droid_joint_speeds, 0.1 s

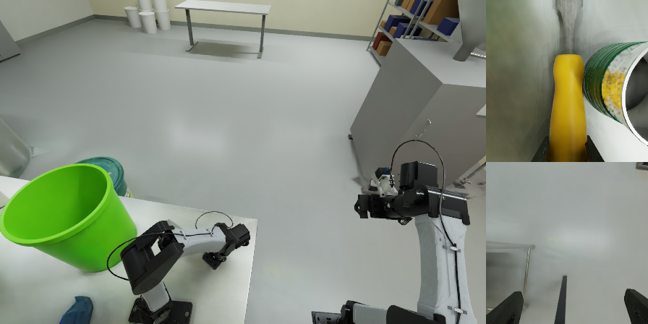R joints -12 77 98 -84 -6 -12, 275 -351 313, 48 -1 -88, 2 -100 2, 92. L joints -49 97 50 -50 -18 -109, 195 166 15, 16 29 -94, 85 -52 -1, 27. Camera -105 51 884, 69 3 -72, 7 -100 3

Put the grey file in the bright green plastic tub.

[0.00, 0.00, 0.00, 0.00, 0.00, 0.00, 0.00, -0.06, -0.49, 0.17, -0.89, 0.13, -0.04, 1.00]
